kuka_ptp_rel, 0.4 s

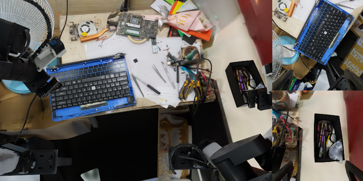R joints -58 74 59 -53 -27 -63, 216 -507 170, 56 -3 -83, 15 -98 14, 93. L joints -19 75 79 -74 11 28, 247 189 241, 26 -30 -92, -76 -65 0, 92. Camera -5 -8 875, 30 -9 -95, -3 -100 9

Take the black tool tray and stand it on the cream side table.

R: PTP_REL {A1 0.00, A2 0.05, A3 0.19, A4 -0.13, A5 0.08, A6 -0.09}
R: GRIP(93.0)
L: GRIP(93.2)
